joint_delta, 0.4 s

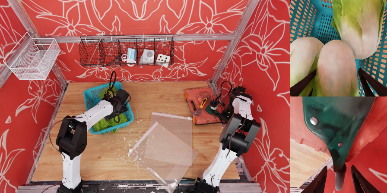R joints -29 122 101 -63 6 -73, 372 -529 76, 7 -14 -99, 68 -72 15, 57. L joints -28 120 94 -50 -24 -57, 430 153 76, 40 26 -88, 54 -84 0, 94. Camera -92 -48 913, 61 0 -79, -1 -100 -1

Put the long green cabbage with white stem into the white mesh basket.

R500500500501500500499 L511509481523512516500
